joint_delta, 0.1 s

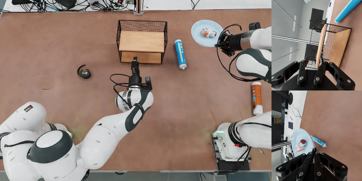R joints 20 -39 -8 -165 11 159 67, 435 -408 304, 49 25 -83, -75 -37 -55, 4. L joints 50 -57 -118 -124 79 139 -78, 416 29 186, 100 -4 -4, -5 -16 -99, 52. Camera -89 22 1038, 35 1 -94, -1 -100 -1

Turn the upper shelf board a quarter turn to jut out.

R491485506500493485502496 L583351455632490443538501
